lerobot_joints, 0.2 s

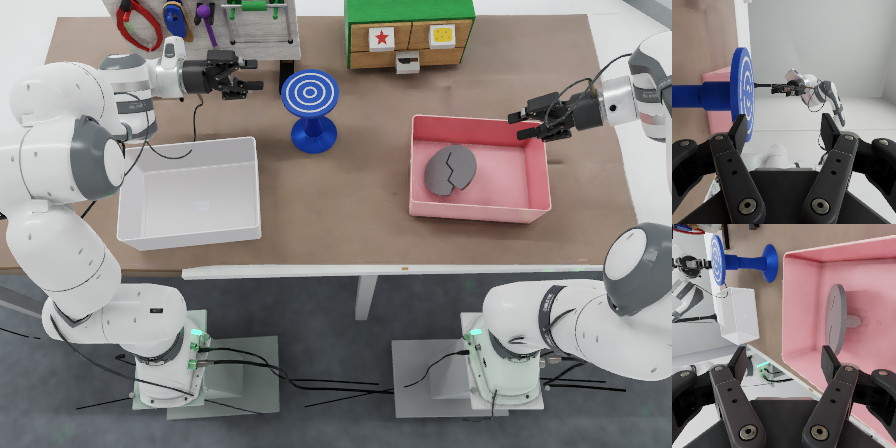R joints 1 -21 -28 -140 43 95 -33, 389 -388 229, 7 84 -54, -3 -54 -84, 70. L joints -4 13 4 -123 -89 85 44, 537 170 225, 0 -100 4, 1 4 100, 68. Camera -192 -12 1110, 38 1 -92, 0 -100 -1
{"right_j1.pos": 0.7, "right_j2.pos": -21.2, "right_j3.pos": -28.2, "right_j4.pos": -139.7, "right_j5.pos": 43.2, "right_j6.pos": 95.0, "right_j7.pos": -33.3, "right_grip.pos": 80, "left_j1.pos": -4.0, "left_j2.pos": 12.6, "left_j3.pos": 3.9, "left_j4.pos": -122.9, "left_j5.pos": -88.9, "left_j6.pos": 85.1, "left_j7.pos": 44.5, "left_grip.pos": 78}

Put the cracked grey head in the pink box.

{"right_j1.pos": -0.5, "right_j2.pos": -24.4, "right_j3.pos": -27.3, "right_j4.pos": -141.2, "right_j5.pos": 41.1, "right_j6.pos": 95.5, "right_j7.pos": -30.5, "right_grip.pos": 80, "left_j1.pos": -3.6, "left_j2.pos": 9.4, "left_j3.pos": 4.3, "left_j4.pos": -122.6, "left_j5.pos": -87.1, "left_j6.pos": 85.0, "left_j7.pos": 41.4, "left_grip.pos": 79}
